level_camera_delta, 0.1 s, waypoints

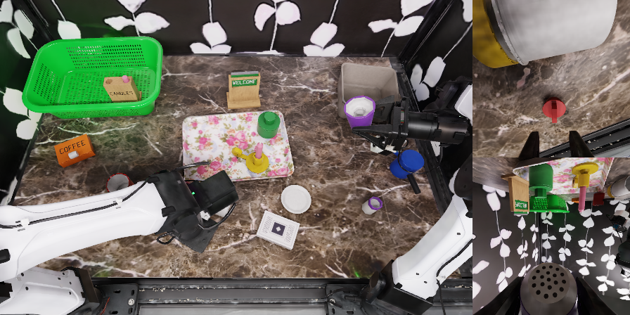R 282 535 366, -94 22 28, -29 -1 -96, 52. L -89 660 139, 0 100 0, 86 0 -50, 30. Camera 719, 1 89 45, 100 -1 0

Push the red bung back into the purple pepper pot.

R500500500500499499488 L501501500500500499501
